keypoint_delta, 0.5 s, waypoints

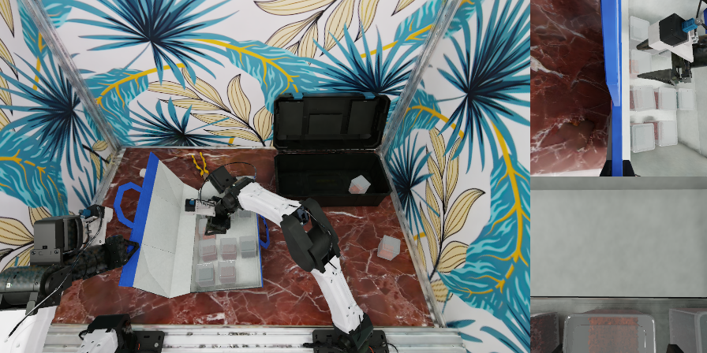R -179 814 443, -58 81 -6, -8 1 100, 62. L -315 639 286, 34 73 60, 88 -47 7, 5. Camera 884, 1 78 62, 100 -1 0

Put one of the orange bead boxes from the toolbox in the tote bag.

R511461501502503505506505497 L500500500496502500504498501
